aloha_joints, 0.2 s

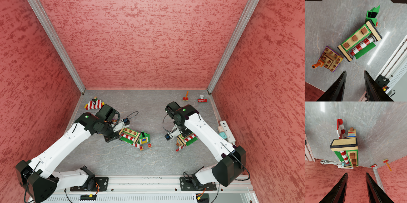R joints 30 83 79 -83 23 -88, 245 -236 187, 24 -32 -92, 87 49 5, 41. L joints -31 73 70 -70 4 31, 217 159 183, 22 -22 -95, -88 -46 -10, 41. Camera -122 -36 893, 63 -1 -77, -1 -100 1
[-0.549, 1.271, 1.219, -1.217, 0.071, 0.545, 0.44, 0.531, 1.445, 1.372, -1.455, 0.407, -1.537, 0.44]

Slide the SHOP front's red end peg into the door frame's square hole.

[-0.522, 1.222, 1.212, -1.219, 0.006, 0.541, 0.43, 0.521, 1.456, 1.337, -1.449, 0.432, -1.578, 0.44]
